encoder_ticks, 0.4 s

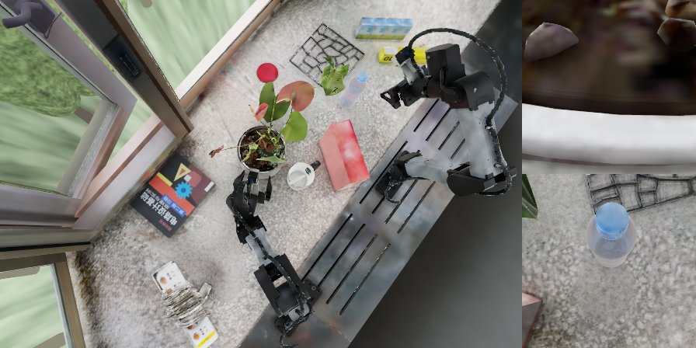R joints -26 67 90 -82 -6 -10, 226 -401 313, 51 -14 -85, -26 -97 0, 92. L joints -20 114 55 25 39 21, 408 45 73, 38 -82 -43, -90 -44 4, 93. Camera 273 191 1168, 11 -15 -98, -78 -63 0
1750,2809,3070,1119,1980,1939,92,1817,3345,2673,2332,2495,2287,93

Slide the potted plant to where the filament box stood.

1750,2809,3070,1119,1980,1939,93,1742,3463,2857,2309,2424,2243,93
